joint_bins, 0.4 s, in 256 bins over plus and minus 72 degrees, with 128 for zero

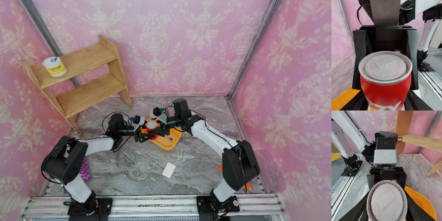R joints 29 92 70 -13 -55 -31, 304 12 235, 1 94 -34, 100 -2 -1, 58. L joints -23 100 47 46 66 6, 304 4 195, -1 -100 -5, -100 1 1, 58. Camera -115 -55 870, 64 -1 -77, -2 -100 0

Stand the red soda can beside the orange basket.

127 128 128 127 127 128 130 131 127 126 128 131 129 245
